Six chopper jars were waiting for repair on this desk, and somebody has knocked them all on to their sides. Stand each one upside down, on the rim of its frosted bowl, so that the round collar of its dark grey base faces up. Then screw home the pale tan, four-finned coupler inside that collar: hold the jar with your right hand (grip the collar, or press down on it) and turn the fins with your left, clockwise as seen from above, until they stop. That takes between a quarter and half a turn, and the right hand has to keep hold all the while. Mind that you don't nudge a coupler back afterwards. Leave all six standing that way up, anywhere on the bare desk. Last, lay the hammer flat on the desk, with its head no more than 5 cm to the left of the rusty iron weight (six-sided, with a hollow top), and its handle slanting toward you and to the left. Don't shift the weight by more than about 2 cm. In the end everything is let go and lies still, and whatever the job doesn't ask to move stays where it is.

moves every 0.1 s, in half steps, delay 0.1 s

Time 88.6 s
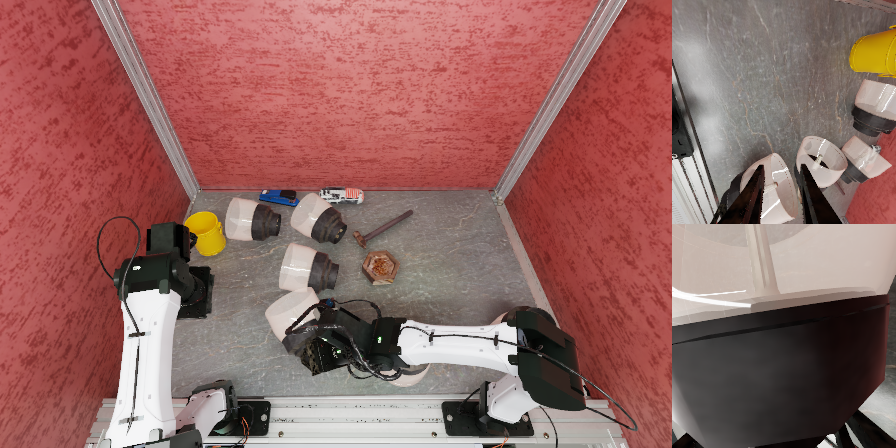C552 R489700307442581511576549542075 L430669327494595531493469595032

R497504498
R498504499
R498504499
R499506497
R501506498
R501506498
R503508499
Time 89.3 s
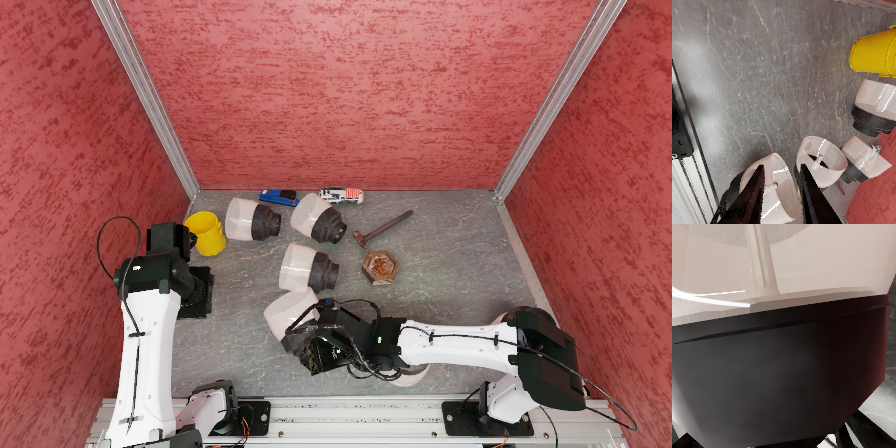C552 R488699307441580511576550542075 L430669327494595531493469595032

R503508499
R504518498497500498490
R504530498493500496490
R505530496494500494490
R505536496492500493490
R506538497492500491490
R505536499491500492490
R507536500491502492490
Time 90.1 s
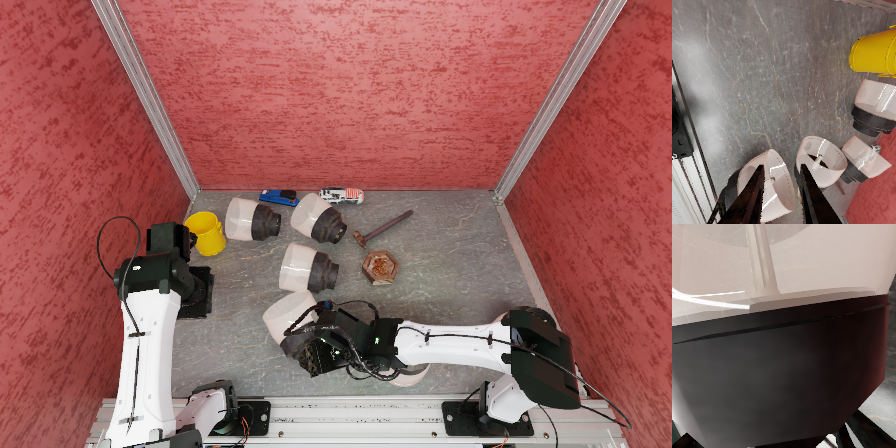C552 R488702306442581508575550542075 L430669327494595531493469595032

R505534499492502493490
R505528499494502494490
R506530497494502494490
R508530498492502493490
R508528498492502493490
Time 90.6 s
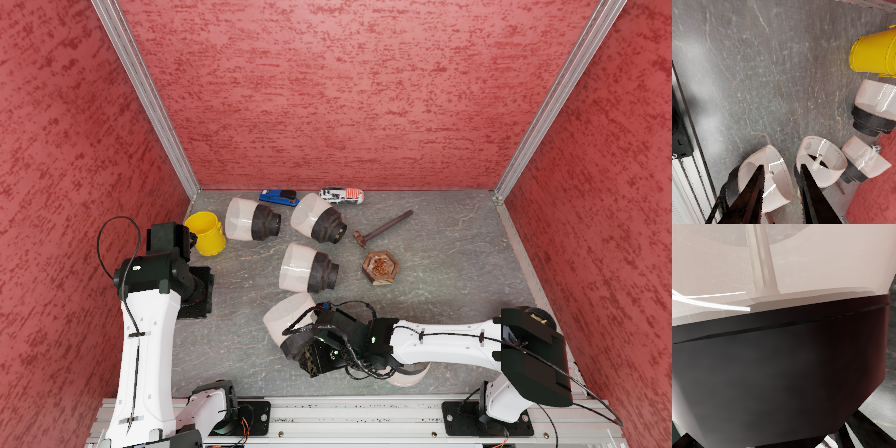C552 R488705306442582506576550541075 L430669327494595531493469595032

R510526499494502494490
R510522499494504494521
R507520500496504495521
R510520499497504494517
R519528495494502487500
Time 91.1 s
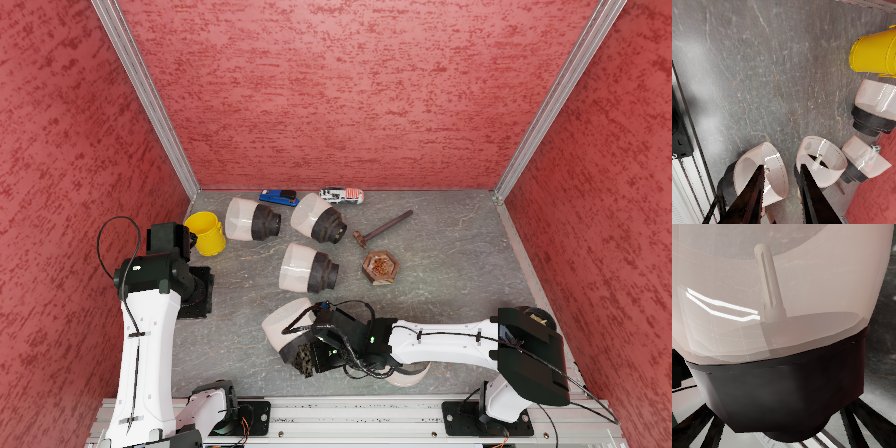C552 R486704307440580506574553542094 L430669327494595531493469595032

R526532495493504484500
R526532492493502484500
R523530493494502487500
R520526493495502488500
R515518495496502491500
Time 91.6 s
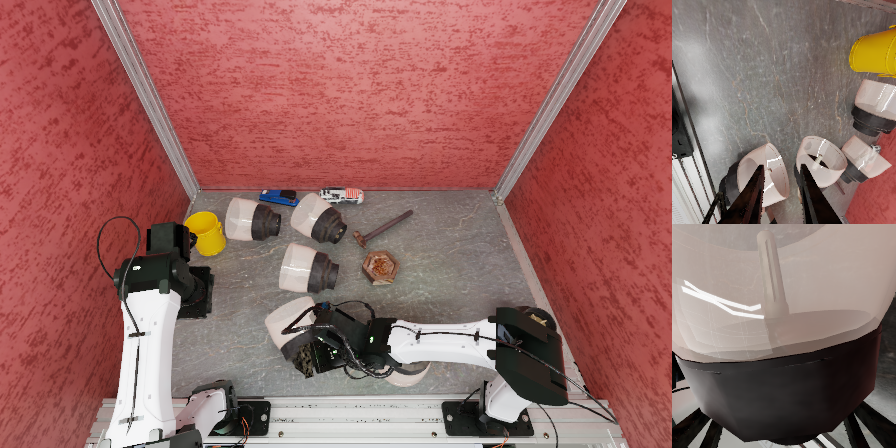C552 R487706306442581505576551541095 L430669327494595531494469595032

R511512497497502494500
R505506499
hold
hold
hold
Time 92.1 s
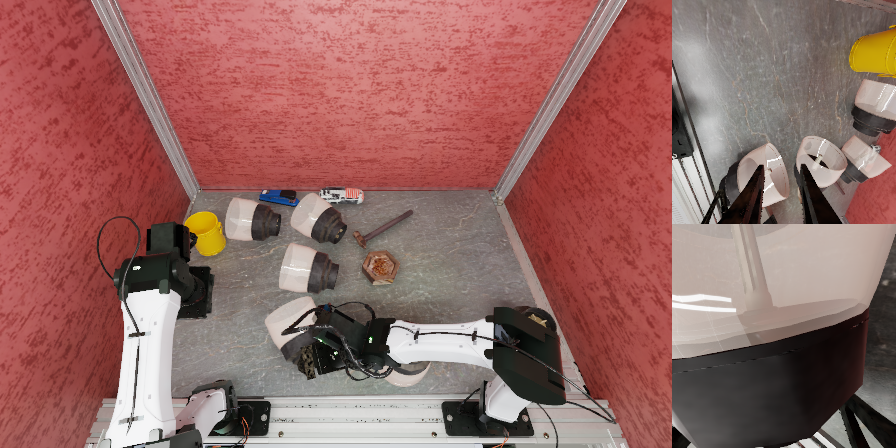C552 R489708306445584504578549539095 L430669327494595531494469595032

hold
R494502503510496499500
R488506505520494498500
R484506507524492498500
R480502507529490498500
R480498507526490499500
R480498507524490498500
R482496508521492500500
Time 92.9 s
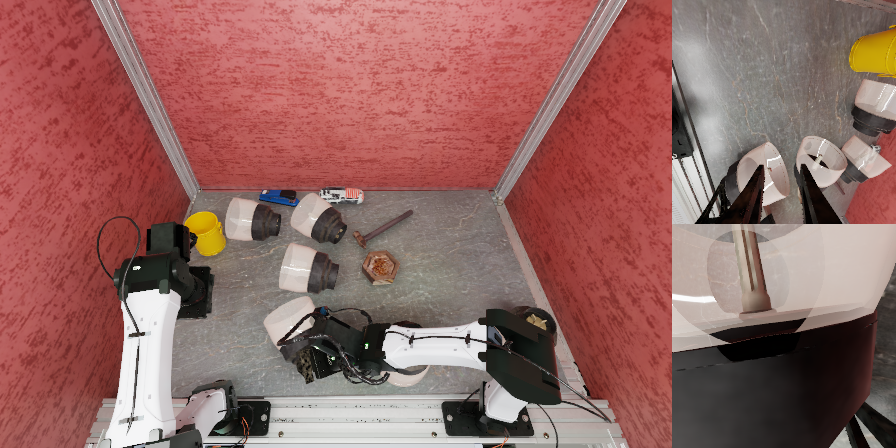C552 R488710307448584512578542545095 L430669327494595531494469595032

R483496506519492499500
R483494506516492500500
R484494504516494500500
R484492504513494501500
R486492504511496502500
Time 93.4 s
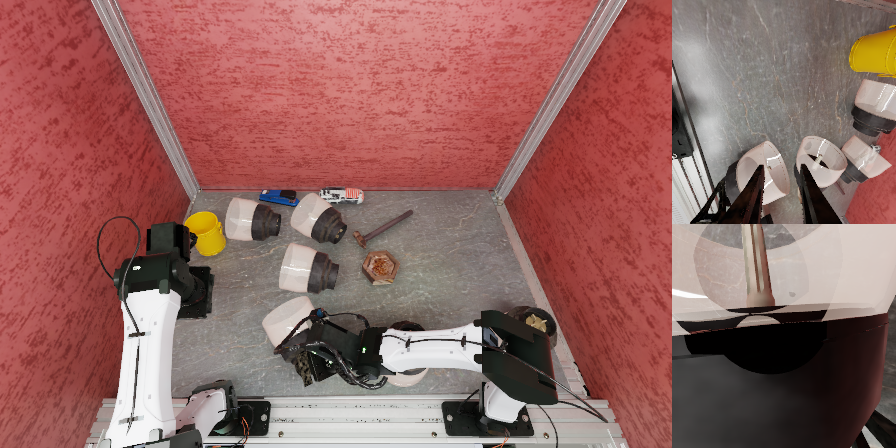C552 R487711307448584516578538550095 L430669327494595531494469595032

R486490504508496502500
R486490504506496501500
R486490504506496501493
R487490502505496503493
R493490500503498502495
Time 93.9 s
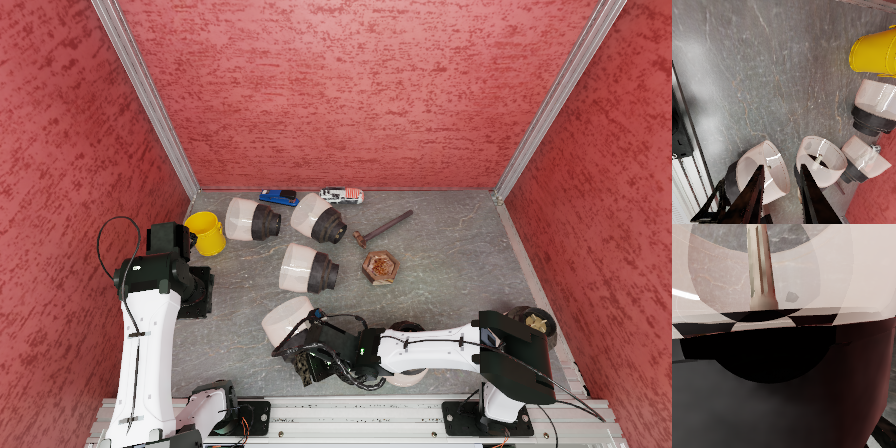C552 R486711307449584517577537552091 L430669327494595531494469595032

R495492501
R495492501
R496494500
R498498499499500502471
R501500498499500502471
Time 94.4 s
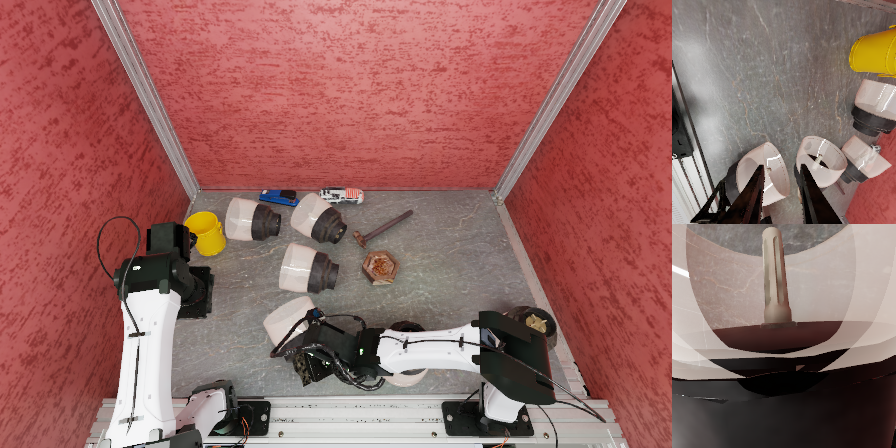C552 R485710308448583518577536553083 L430669327494595531494469595032

R502500501500500500483
R502500501500500500483
R502500501500500500483
R502490501
R502478501
R502456501
R502432501
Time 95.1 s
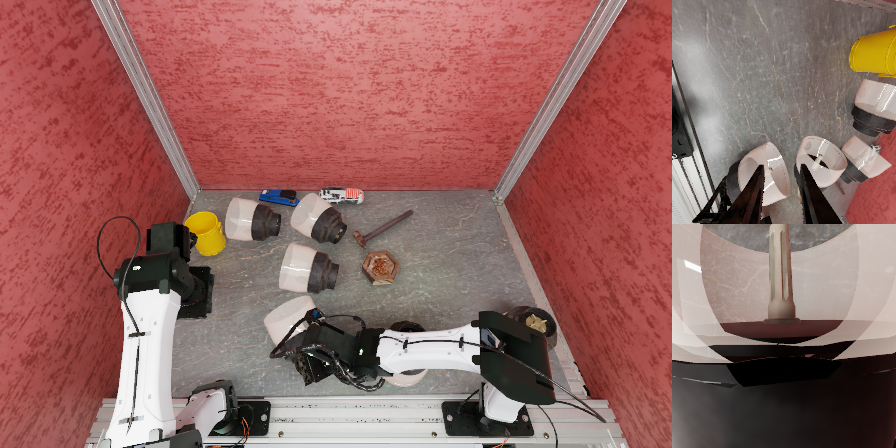C552 R485710307448584518577536553077 L430669327494595531494469595032

R499432502
R492436502501500510490
R485440505503500515490
R478438506503500518490
R475438506504500521490
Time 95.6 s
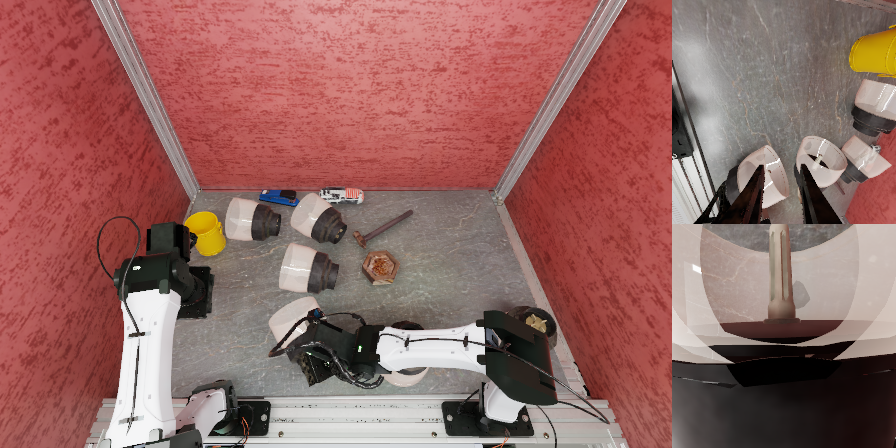C552 R489709306455588516579531552077 L430669327494595531494469595032

R473438507504500521490
R473442507504500521490
R475458506504500516490
R482478503501500510490
R489496503
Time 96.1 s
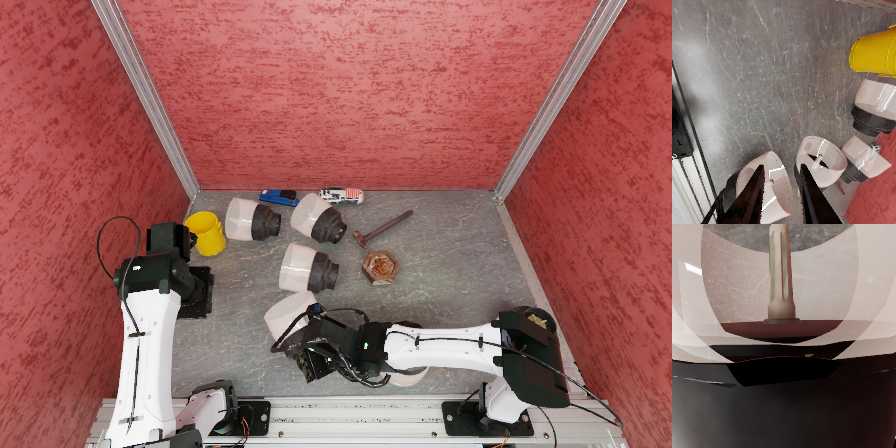C552 R487702307449584518577536553077 L430669327494595531494469595032

R492502502
R493504500
R496504500
R497504501
R499506502
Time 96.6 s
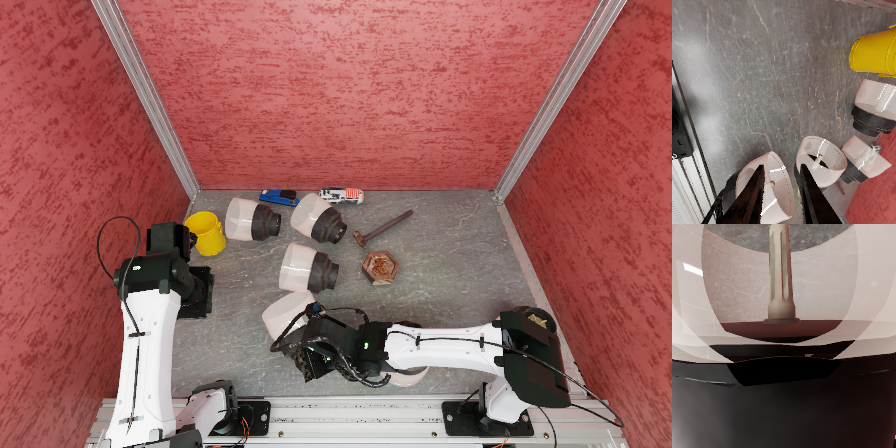C552 R486701307447583518576537553077 L430669327494595531494469595032

R500506500
R500506500
R500506500
R500506500
R501506498
R501508498
R502506501
R502504501
hold
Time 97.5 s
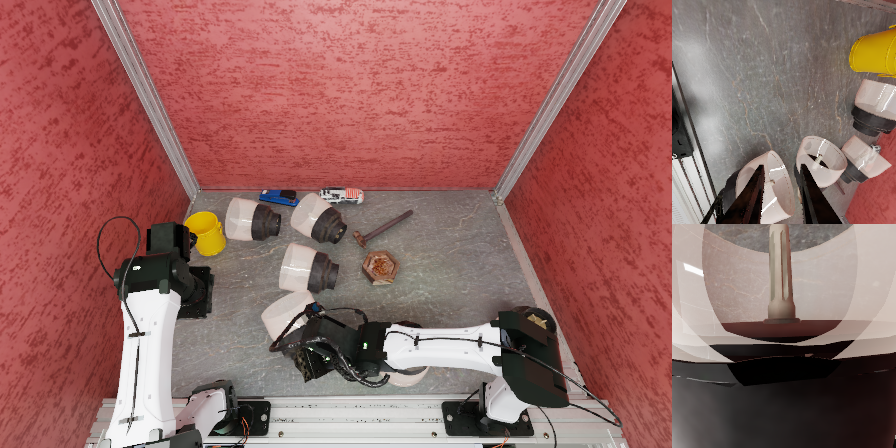C552 R485702307447583517576537553077 L430669327494595531494469595032

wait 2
R499482497489504498490
R496466495478506499490
R493456492462510498490
R499460490452512495490
R507474483444512488490
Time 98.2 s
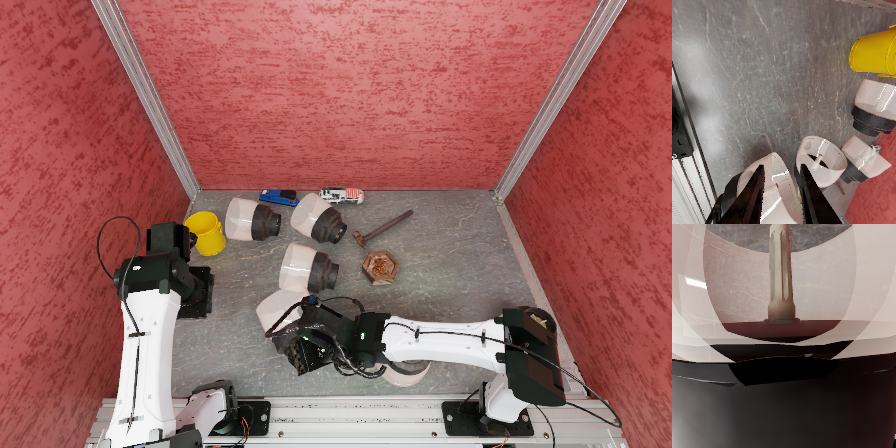C552 R482694308444582511576545547077 L430669327494595531494469595032

R512484475439512485490
R514484469437510484490
R512478468437510484490
R507472467436510486490
R505470468435510485490
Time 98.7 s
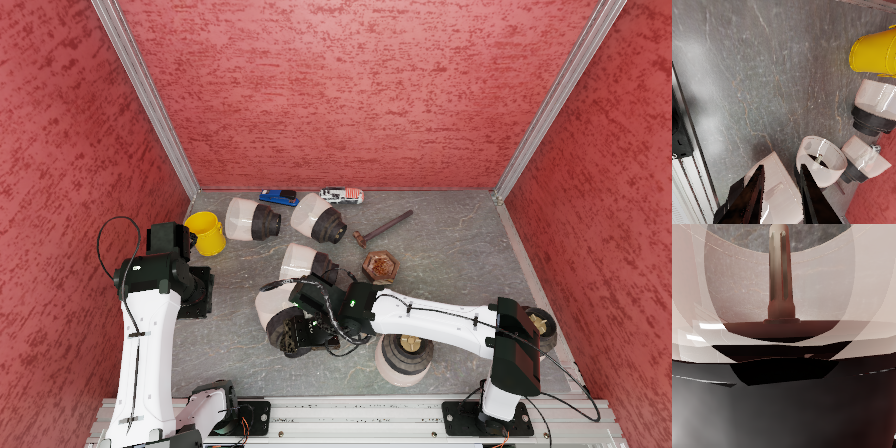C552 R478686309446583491580555524077 L430669327494595531494469595032

R505472468432510486490
R506474466432510486490
R505476464430510485490
R503474463430510485490
R498474464428510484490
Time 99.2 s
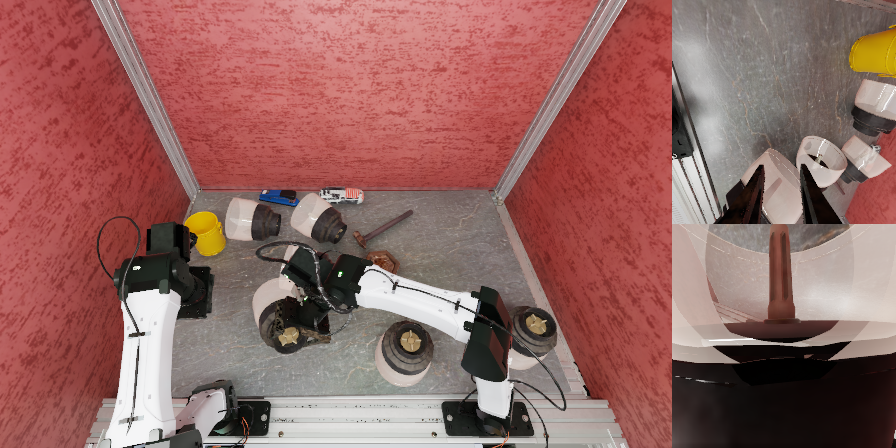C552 R473679310445578470582557499077 L430669327494595531494469595032

R499474467428510484490
R498476468427510483490
R499476469426510484490
R498478471424510483490
R497478473421510484490
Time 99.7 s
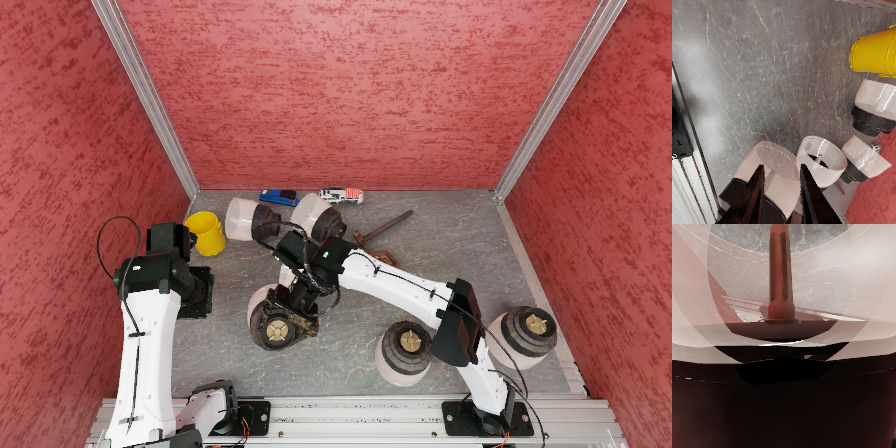C552 R467675311443567452582551474077 L430669327494595531494469595032

R496478475421508484490
R497480477421508484490
R499482478424506483490
R500484479428506484490
R504484481431506483490
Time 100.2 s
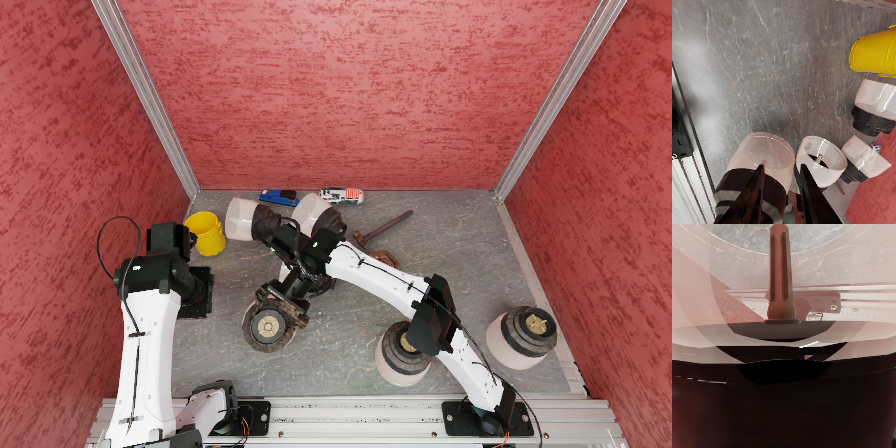C552 R462675314441552438581536454077 L430669327494595531494469595032

R506484482435504485490
R507482483439502485490
R506484485441502486490
R510488483444502486490
R513490482445500484490
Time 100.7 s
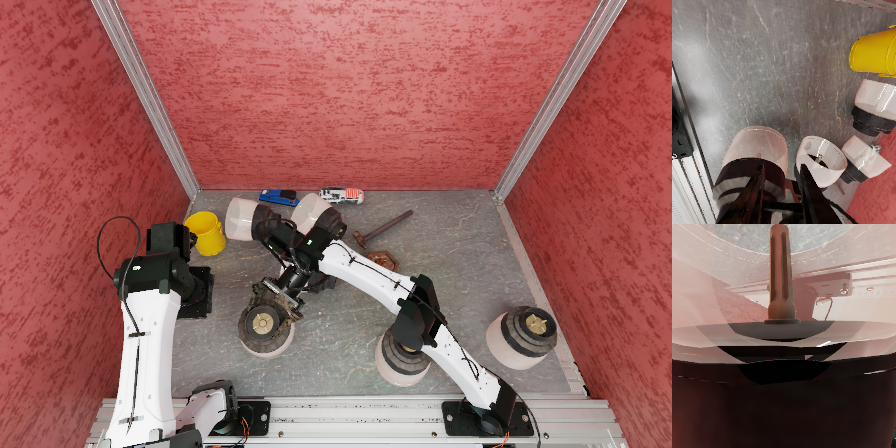C552 R458676316440542432580523444077 L430669327494595531494469595031

R514498480451500488490
R514510480457498491490
R519518479460498488490 L523502493503512499500
R519504479468498495490 L546504485504524500500
R517496480470498499490 L568506475507536500500
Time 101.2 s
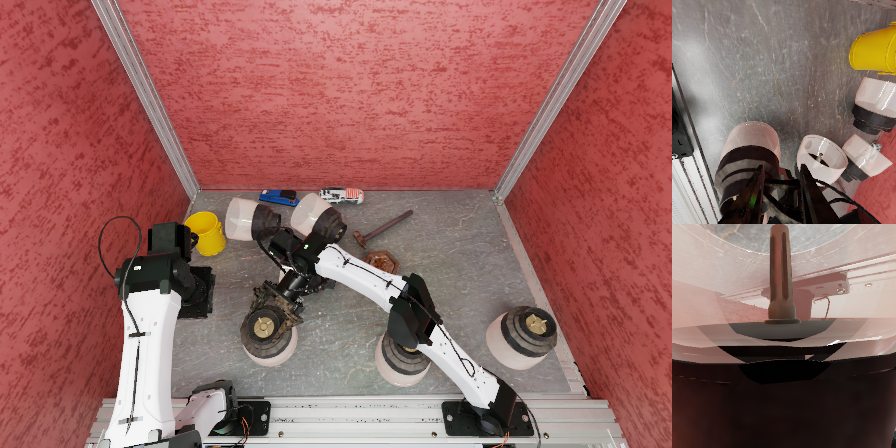C552 R458683317441538429579513441077 L432669327495595532497468595031

R519494479471498497490 L573510466505540499500
R519486479476498498490 L570514467505538499500
R519492479481496496490 L564518470504538498500
R519496479484496495490 L557522473502534497500
R518500478484496495490 L552522479502530497500
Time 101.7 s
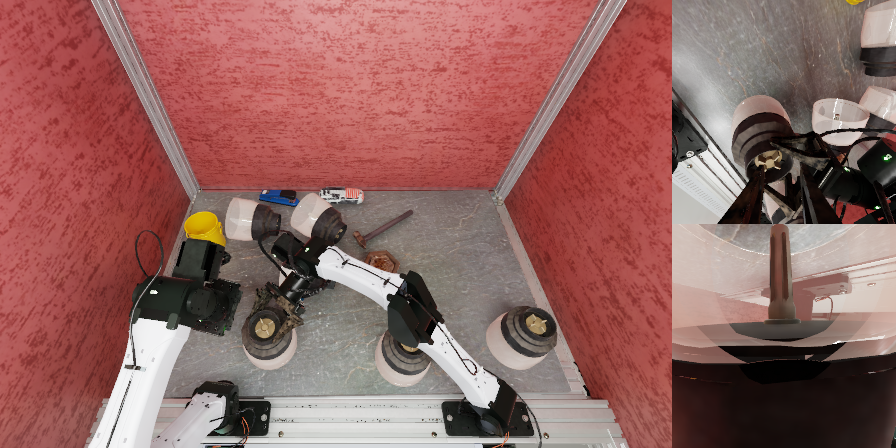C552 R458685318440532427579510439077 L446670321506593536526463589031

R518500478484496495490 L547522483502528497500
R518500478484496495490 L544522484502526497500
R519500479485496494490 L538520487502524497500
R519500479486496492490 L537520489504522498500
R519500479486496492490 L531518490504520498500
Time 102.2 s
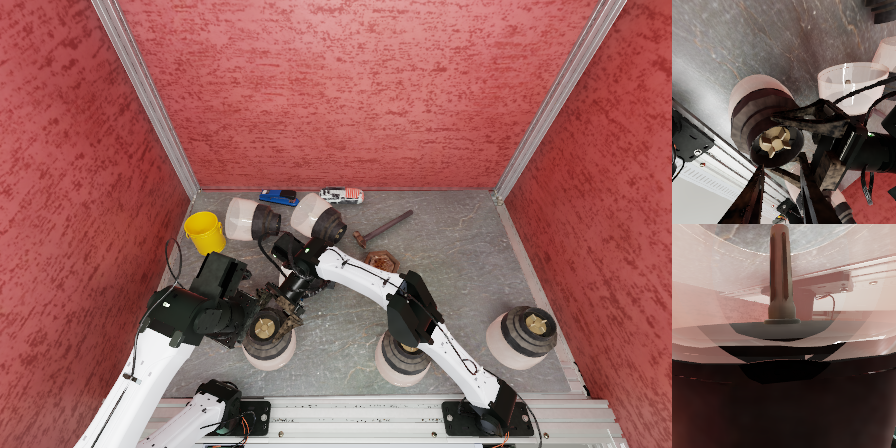C552 R458685317439531427579510439077 L456673317515592535544462581031

R519500479486496492490 L528518491502518497500
R519500479486496492490 L517514494502512497500
R516500481488498493490 L515514495501510498500
R513500486491498492490 L515516495501510498500
R508498491495500493490 L515516495502510501500
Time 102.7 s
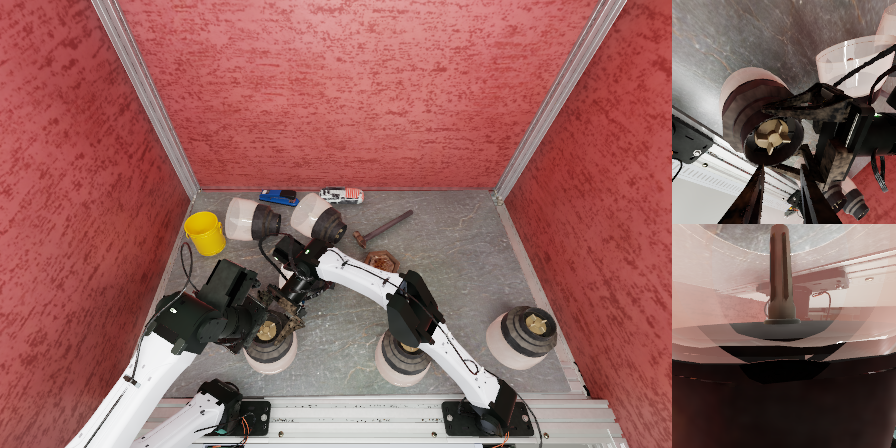C552 R459686316440528425579508440077 L460675316520592535552460576031

R503496495 L509520496502508501500
R500494500 L505522499
R500494500 L500520500502502501500
R500494500 L499514502
R498494499 L499508502
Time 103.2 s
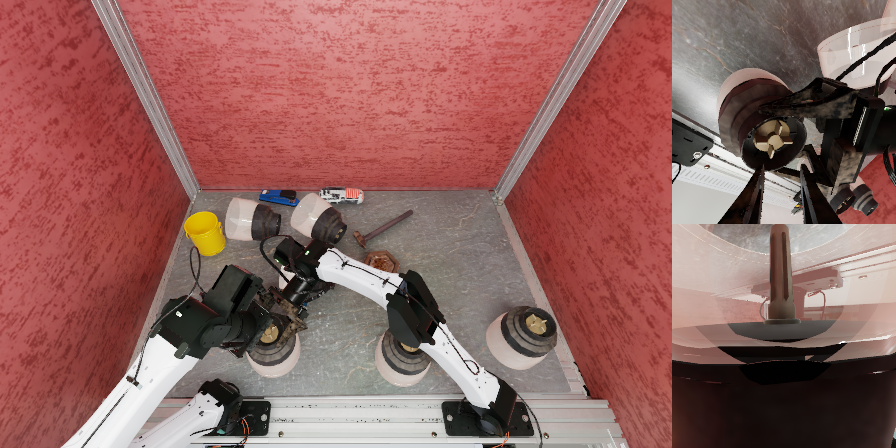C552 R460686315441528424580505440077 L462678314522592534556460573031

R500494500 L499506502
R500494500 L499508502
R499494502 L499508502
R499494502 L497506501
R499494502
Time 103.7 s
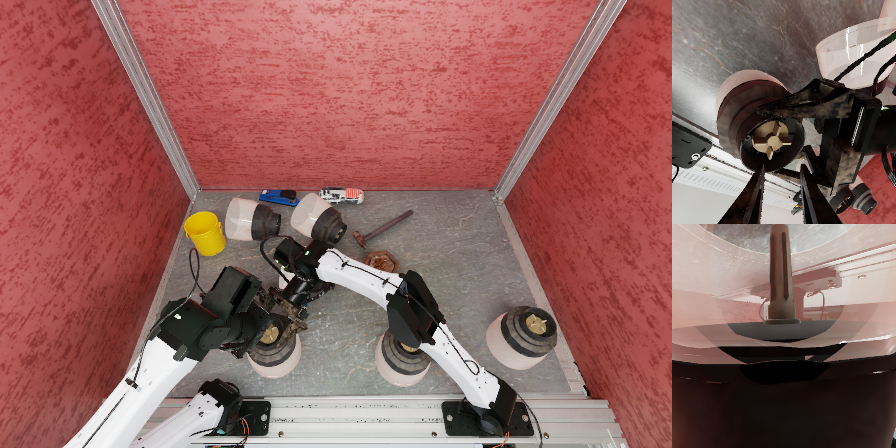C552 R460686315441529424580504440077 L462678315523591535555459572031

R499494502
R499494502
R499494502
R499494502
R500494500
R499494502
R500504500 L500500500490464485500
R500512500 L500500500481428473500
R500512500 L502514501475422476500
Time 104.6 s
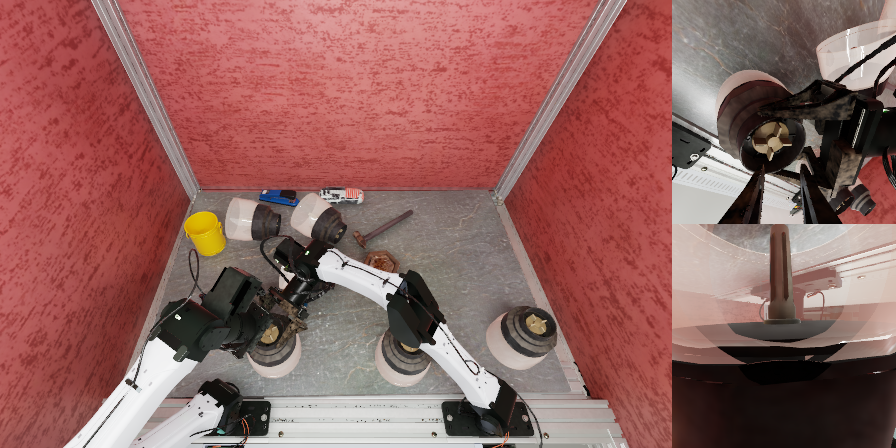C552 R460686315441529424580504440077 L462678315523591535551458575031

R497512501 L504528505470430485500
R497512501 L504538505468450495500
R497512501 L502538504471466502500
R497512501 L502530501479480504500
R499512502 L501518498487486502500
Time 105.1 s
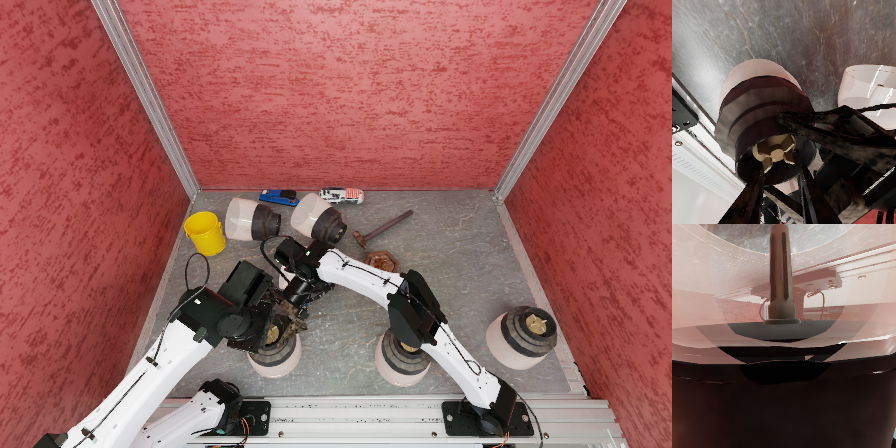C552 R460686315441529425580504440077 L463683316516595525522472593031

R499512502 L499514497489492503500
R499510502 L498516496488494505500
R499510502 L498520496485494505500
R497510501 L497522494484494507500
R499510502 L497520494485496505500
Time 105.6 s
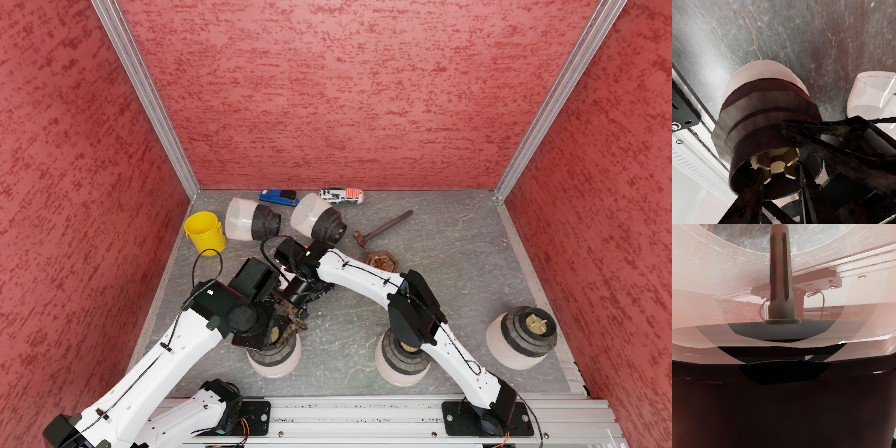C552 R460686315441529425580504440077 L463686316513597520520478596031

R497510501 L497514494491496504500
R498510499 L497512494491496504500
R499510502 L497510494492496502500
R499510502 L497510494492496502500
R498508499 L497508494492496502500
R500510500 L497510494492496502500
R500508500 L497508494494496503500
R498508499 L497508494495496501500
R498508499 L498508492495496501500
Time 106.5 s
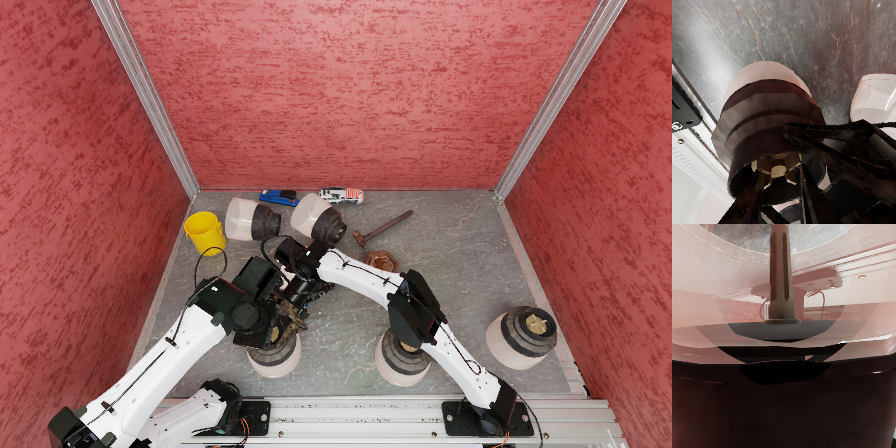C552 R460686315441529425579504439077 L463687316512598518519479596031

R498508499 L496508491494498503500
R498508499 L496508491494498503500
R498508499 L498508492495500501500
R498508499 L497506494
R498508499 L497506494
R498508499 L499506495499536509500
R498508499 L499506495504572514500
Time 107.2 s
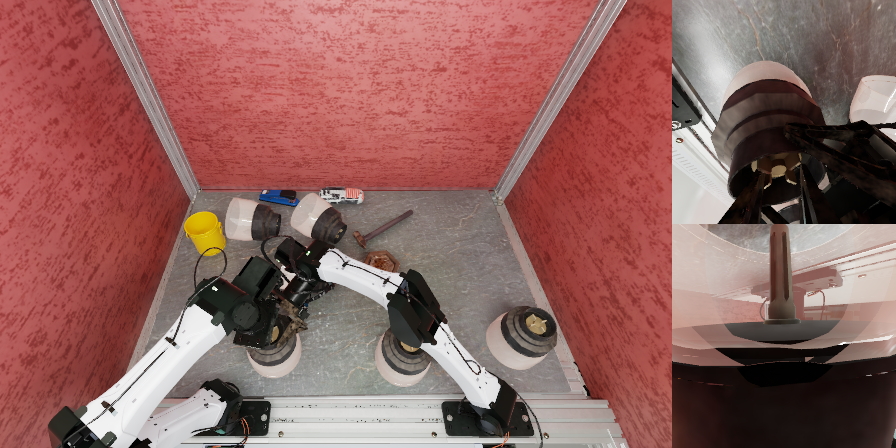C552 R460686315441528424579504439077 L463687316512598518519479596031

R498508499 L497506494508604518500
R498506499 L497508494510622522500
R498506499 L497508494512630523500
R498506499 L494508494511632525500
R498506499 L494508494513634526500
